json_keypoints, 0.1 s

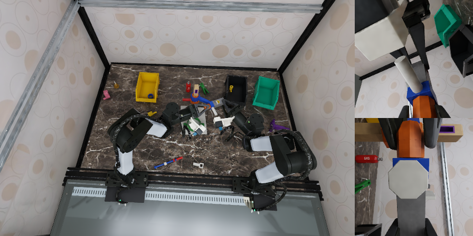R 353 -146 189, 78 63 3, -3 -1 100, 24. L 323 -61 189, 40 -91 1, 39 17 -91, 28. Camera -156 48 978, 46 3 -89, 5 -100 0
{"right": {"points": [259.8, -221.2, 185.5, 353.7, -145.5, 167.2, 352.2, -145.8, 211.1]}, "left": {"points": [274.1, 49.1, 188.5, 332.0, -56.6, 167.4, 313.2, -64.6, 211.2]}}

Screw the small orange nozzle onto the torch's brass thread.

{"right": {"points": [259.9, -221.3, 185.5, 353.4, -145.7, 179.2, 352.7, -145.8, 199.2]}, "left": {"points": [273.0, 48.6, 188.7, 334.0, -55.7, 162.5, 310.9, -65.7, 216.5]}}
